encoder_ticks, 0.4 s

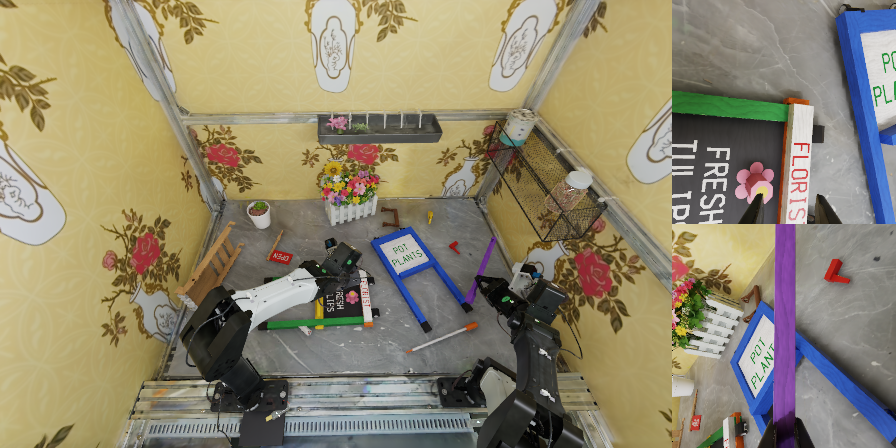R joints -37 46 23 -14 -44 29, 260 -352 158, 87 23 -44, -22 -61 -76, 11. L joints -48 91 61 -24 -10 -55, 300 31 127, 52 -30 -80, 10 -91 40, 31. Camera -140 64 889, 65 0 -76, -1 -100 -1
1623,2568,2313,1886,1550,2372,11,1508,3088,2744,1778,1937,1420,31

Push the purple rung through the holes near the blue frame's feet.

1832,2694,2313,2257,1454,2843,0,1521,3261,2870,2100,2156,1229,31
